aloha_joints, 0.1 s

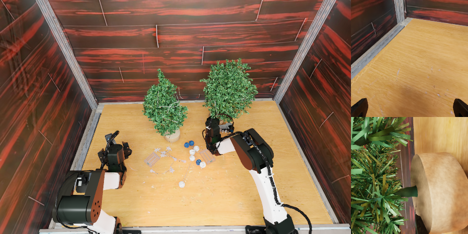R joints 29 138 76 50 35 98, 576 -148 55, 96 -19 -18, -18 5 -98, 17. L joints 0 89 23 42 -25 -9, 377 369 86, 83 41 -37, 42 -91 -5, 91. Camera -122 47 879, 65 1 -76, -1 -100 -3
[0.004, 1.548, 0.396, 0.731, -0.428, -0.149, 1.00, 0.508, 2.409, 1.322, 0.865, 0.614, 1.716, 0.19]

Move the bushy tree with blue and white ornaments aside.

[0.004, 1.548, 0.396, 0.731, -0.428, -0.149, 1.00, 0.519, 2.376, 1.268, 0.834, 0.615, 1.723, 0.20]
